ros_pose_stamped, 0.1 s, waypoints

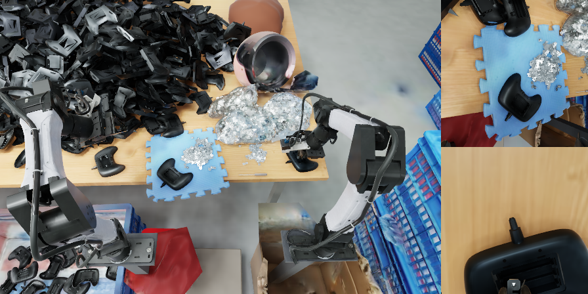R 314 -296 49, 5 21 -98, 99 8 7, 8. L 285 319 239, 40 -46 -79, 0 -86 50, 84. Camera -192 21 886, 55 -2 -84, -2 -100 1
right_pose: {position: {x: 0.3136, y: -0.2960, z: 0.0495}, orientation: {x: -0.671, y: -0.734, z: -0.094, w: 0.053}}
right_gripper: {position: 0.0078}
left_pose: {position: {x: 0.2846, y: 0.3194, z: 0.2386}, orientation: {x: 0.945, y: 0.056, z: 0.199, w: 0.254}}
left_gripper: {position: 0.0843}

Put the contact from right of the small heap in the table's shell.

right_pose: {position: {x: 0.3030, y: -0.3279, z: 0.0596}, orientation: {x: -0.675, y: -0.730, z: -0.102, w: 0.036}}
right_gripper: {position: 0.0000}
left_pose: {position: {x: 0.2844, y: 0.3197, z: 0.2375}, orientation: {x: 0.945, y: 0.059, z: 0.199, w: 0.254}}
left_gripper: {position: 0.0840}
